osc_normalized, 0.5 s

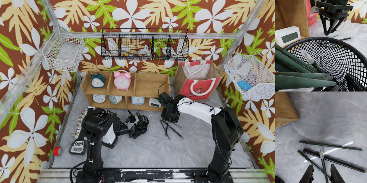R 315 -112 55, 15 -7 -99, -41 -91 0, 30. L 282 66 47, 34 -92 -19, -94 -35 1, 83. Camera -124 97 872, 64 -1 -77, 0 -100 1

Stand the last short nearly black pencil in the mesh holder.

[-0.006, -0.005, -0.112, 0.002, 0.003, -0.014, 0.35, 0.000, 0.000, 0.000, 0.000, 0.000, 0.000, -0.65]
